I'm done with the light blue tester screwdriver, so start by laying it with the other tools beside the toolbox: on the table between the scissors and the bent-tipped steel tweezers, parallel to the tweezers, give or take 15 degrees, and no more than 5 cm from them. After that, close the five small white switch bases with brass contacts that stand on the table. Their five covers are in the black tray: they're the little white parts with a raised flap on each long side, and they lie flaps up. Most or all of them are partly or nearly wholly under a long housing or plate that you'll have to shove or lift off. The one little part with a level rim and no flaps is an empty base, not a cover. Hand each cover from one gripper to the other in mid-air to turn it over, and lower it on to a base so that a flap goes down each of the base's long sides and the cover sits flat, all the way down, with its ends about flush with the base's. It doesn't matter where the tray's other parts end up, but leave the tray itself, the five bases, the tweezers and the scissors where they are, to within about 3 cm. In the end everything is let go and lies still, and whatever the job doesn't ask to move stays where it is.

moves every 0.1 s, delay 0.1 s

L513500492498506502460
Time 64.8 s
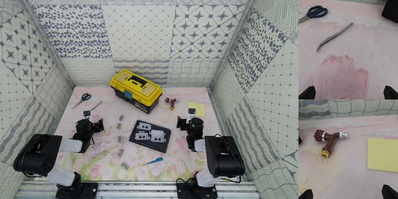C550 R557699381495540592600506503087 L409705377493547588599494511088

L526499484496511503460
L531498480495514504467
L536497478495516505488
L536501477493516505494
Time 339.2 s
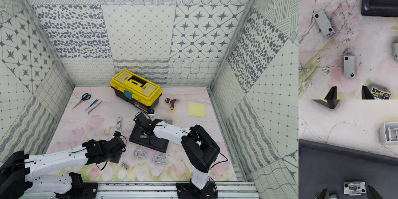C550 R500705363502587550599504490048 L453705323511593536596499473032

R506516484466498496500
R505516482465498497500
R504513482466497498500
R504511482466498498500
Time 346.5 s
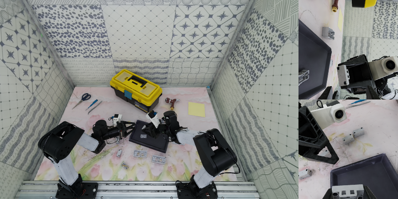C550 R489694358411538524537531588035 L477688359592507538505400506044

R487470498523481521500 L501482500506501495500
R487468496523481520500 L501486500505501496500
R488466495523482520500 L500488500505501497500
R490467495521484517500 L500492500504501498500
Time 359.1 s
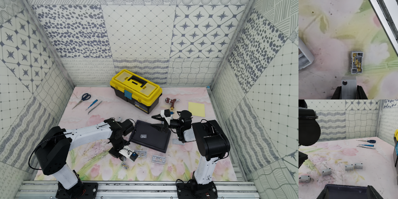C550 R501681362401501515515502599048 L462707316512595470445481419019

L497500497
hold
hold
L502501502
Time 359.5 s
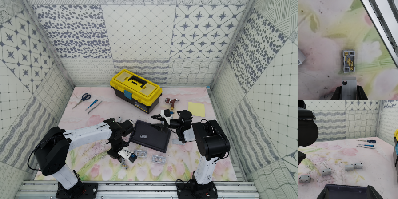C550 R501681362401501515515502599048 L460707315510594468444478420019

L502501502
L502501502
L502501502
L502501502
L502501502
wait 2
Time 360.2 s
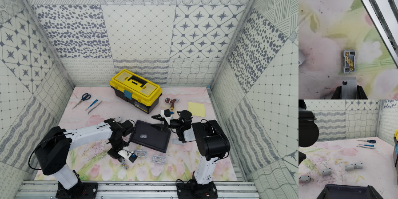C550 R501681362401501515515502599048 L461707315509594468444478420019

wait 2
L506502495501499498490
L510503491501498498490
L510504490501498498490
L508505488500498498490
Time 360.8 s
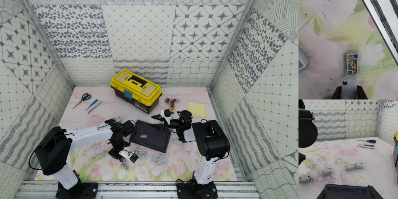C550 R501681362401501515515502599048 L463707315510594469444480420019

L506506489500497498490
L506505489500497498490
L506504489500497498490
L505502491500497497490
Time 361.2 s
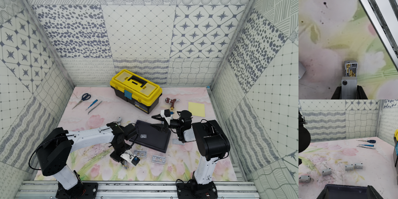C550 R501681362401501515515502599048 L464709312511595470445480419019

L503502493499498498490
L502502495499498498490
L501503495
L501505495
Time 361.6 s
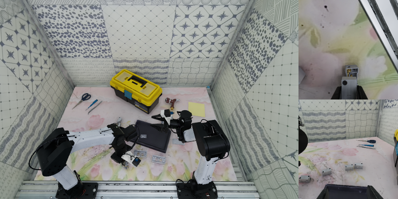C550 R501681362401501515515502599048 L465710312512595470445481418019

L500504494
L500503494
L499502494
L498502493
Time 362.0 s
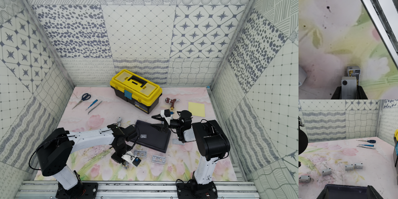C550 R501681362401501515515502599048 L466711312513595471446482418019

L498502493
L498502493
L499501495
L500499497
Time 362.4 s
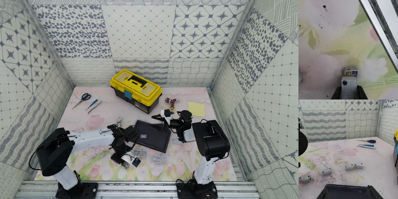C550 R501681362401501515515502599048 L465712311512594469446481418019

L501499499
hold
hold
hold
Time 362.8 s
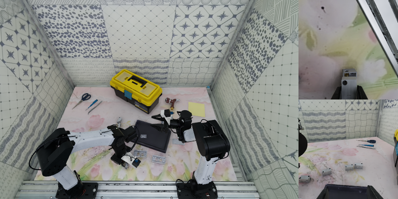C550 R501681362401501515515502599048 L465712310513594469446480418019

hold
L500500499
L499501499
L499503499
L500503500
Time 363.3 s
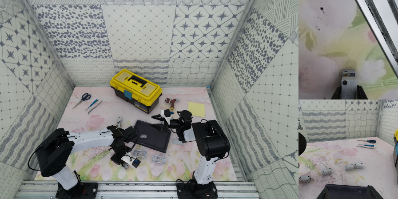C550 R501681362401501515515502599048 L465712310513594469446480418019

L500503501
L500503501
L500504500
L500504500
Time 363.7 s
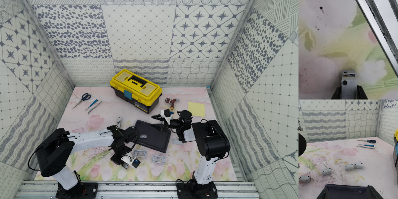C550 R501681362401501515515502599048 L465713310513594469446481418019

L500504499
L500504498
L500504498
L500504498
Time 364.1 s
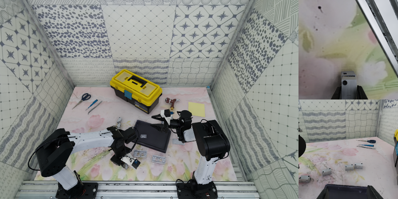C550 R501680362401501515515502599048 L465713309514594469446481418019

L502504501502500496490
L504504503505499492490
L504503504507499489490
L503503505508499488490
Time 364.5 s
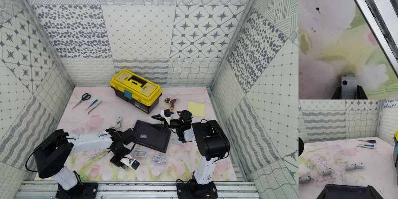C550 R501680362401501515515502599048 L465715308519594472445487417019

L502504505508499487490
L501505504508500487490
L500505503505500490490
L499506502503501494490
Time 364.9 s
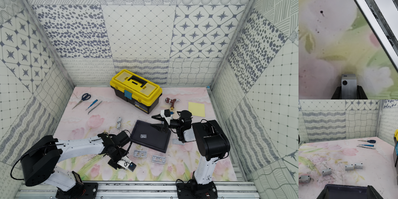C550 R501680362401501515515502599048 L465715308531593480446500416019

L500505502
L499506501
L499506501
L499506501
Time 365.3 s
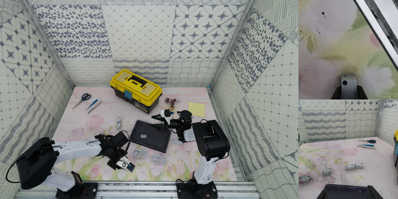C550 R501680362401501515515502599048 L465715308533592480446501416019

L499506501
L499505501
L499505501
L499505501
L499505501
L499505501
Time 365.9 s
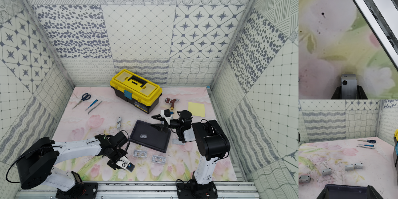C550 R501680362401501515515502599048 L465715308534592480445502416019

L499505501
L499505501
L499505501
L499505501500500501514
L499505501500500501514
L499505502500500501511
L500501503
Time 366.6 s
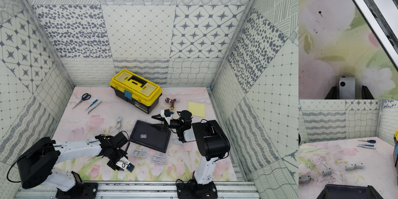C550 R501680362401501515515502599048 L464716308533592479445501417032

L500499503
L500498502
L498478501
L496457499
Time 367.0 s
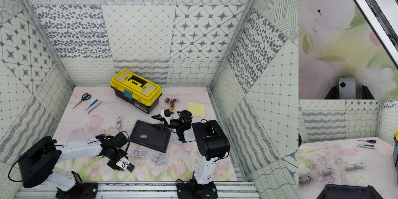C550 R501680362401501515515502599048 L464717308533592479445501417032

L491439496
L485433492
L482456488498500503500
L483480488496500505500
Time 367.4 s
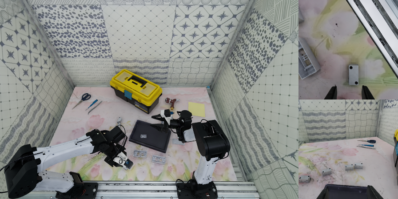C550 R501680362401501515515502599048 L464699309537591483445507417032

L487496490496500506500
L492499494498500504500
L496498497
L497497499
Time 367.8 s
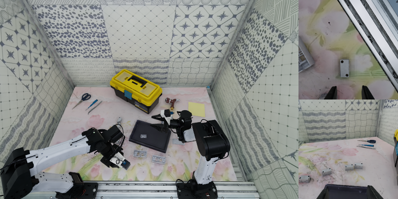C550 R501680362401501515515502599048 L461697307534592480445502417032

L498497500
L500497501
L501497501
L501497502
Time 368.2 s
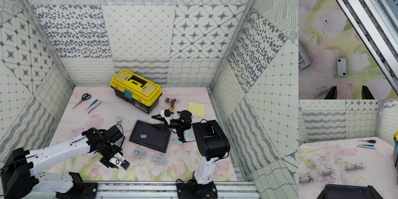C550 R501680362401501515515502599048 L460697306532592479445501417032

L501498501
L501498501
hold
hold
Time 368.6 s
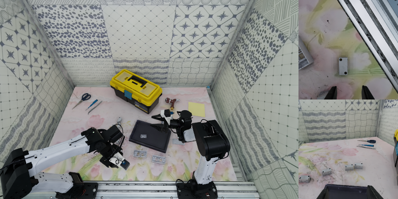C550 R501680362401501515515502599048 L460697307532593480445502417032

hold
hold
hold
hold
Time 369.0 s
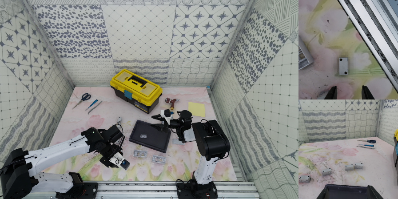C550 R501680362401501515515502599048 L460697307533593481445502417032

hold
hold
hold
hold
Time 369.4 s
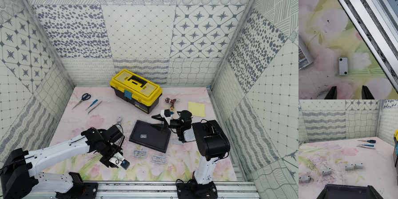C550 R501680362401501515515502599048 L460697307533593481445502416032

hold
hold
hold
hold
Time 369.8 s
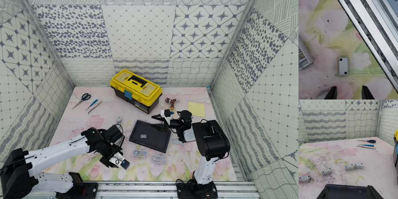C550 R501680362401501515515502599048 L460697307533593481445502416032

done
